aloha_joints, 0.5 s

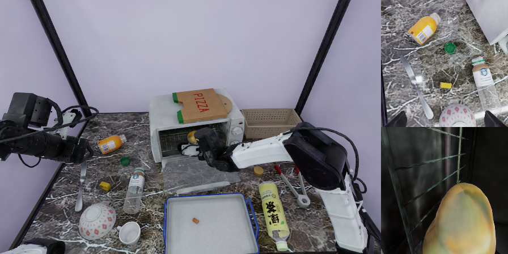R joints 52 126 80 15 37 -69, 438 -30 88, 90 14 -42, 42 4 91, 71. L joints -8 58 67 -64 2 3, 251 357 236, 56 -13 -82, -20 -98 1, 79. Camera -159 22 684, 75 0 -66, -2 -100 -2
[-0.145, 1.014, 1.171, -1.110, 0.043, 0.056, 0.82, 0.914, 2.196, 1.389, 0.255, 0.641, -1.212, 0.74]

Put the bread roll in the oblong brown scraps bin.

[-0.145, 1.014, 1.171, -1.110, 0.043, 0.056, 0.83, 0.930, 2.171, 1.384, 0.172, 0.631, -1.197, 0.74]
